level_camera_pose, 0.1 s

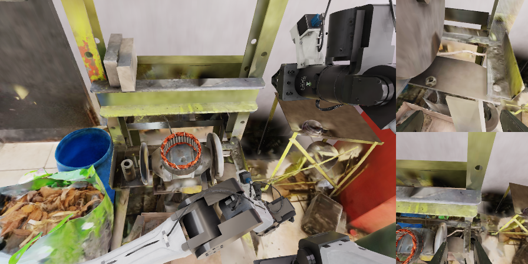R 205 275 406, -16 55 82, 98 1 19, 29. L 181 703 368, -27 38 88, 95 -6 32, 83. Camera 1374, 5 75 66, 100 -7 0
R551569351484555582598501519029 L545676342473538588595494532083

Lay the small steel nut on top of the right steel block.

R550572352483558580598500521030 L539679342468535588594503533084
